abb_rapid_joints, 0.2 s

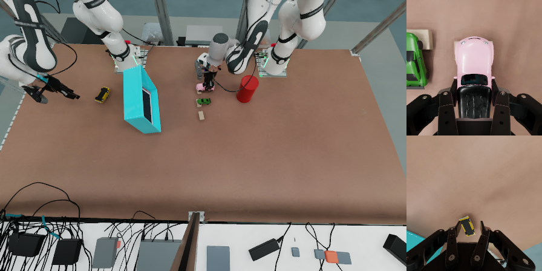R joints -20 -6 -9 -145 -2 126 11, 335 -723 142, -19 8 -98, -63 -78 6, 55. L joints -50 18 -15 -142 13 169 2, 191 41 40, 4 -19 -98, -98 -19 0, 46. Camera 840 28 931, -32 0 -95, -2 100 1
T_ROB_R: MoveAbsJ [-20.2,-6.0,-9.4,-144.9,-2.2,126.4,10.9], vmax, fine, tool0;
T_ROB_R: g_MoveTo 54.9;
T_ROB_L: MoveAbsJ [-49.8,18.0,-14.9,-142.0,12.5,169.2,1.6], vmax, fine, tool0;
T_ROB_L: g_MoveTo 46.4;

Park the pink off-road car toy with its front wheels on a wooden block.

T_ROB_R: MoveAbsJ [-20.2,-4.8,-2.8,-153.0,-1.1,131.2,-1.2], vmax, fine, tool0;
T_ROB_R: g_MoveTo 54.2;
T_ROB_L: g_MoveTo 6.5;
